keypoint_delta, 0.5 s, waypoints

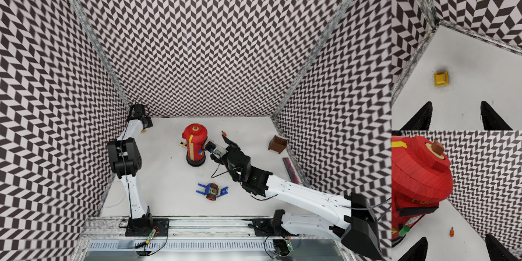R 104 528 356, -28 21 94, 62 -70 34, 71. L -361 692 618, -25 77 59, 92 -1 40, 59. Camera 797, -1 78 63, 100 1 0

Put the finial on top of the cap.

R500500500497503498503497501 L482546502461488507481487489
